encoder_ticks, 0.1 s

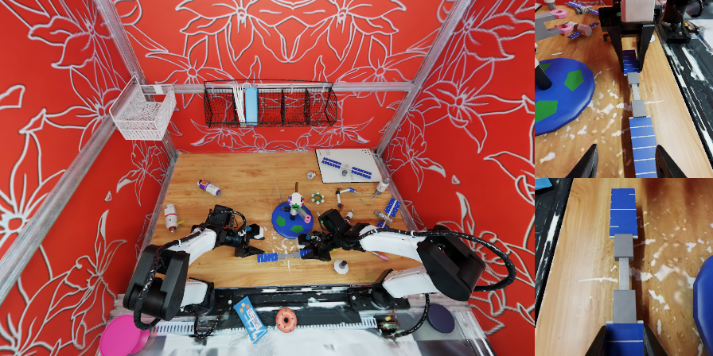R joints 38 80 29 -11 -35 -46, 155 -60 42, -5 69 -72, 100 5 -2, 31. L joints -14 75 27 -20 60 65, 173 105 89, -4 -89 -46, -100 4 1, 49. Camera -148 96 863, 64 -2 -77, -3 -100 1
2485,2958,2378,1918,1646,1522,31,1884,2901,2353,1817,2726,2784,49

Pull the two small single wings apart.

2480,2930,2401,1911,1666,1571,0,1880,2908,2356,1826,2708,2778,50
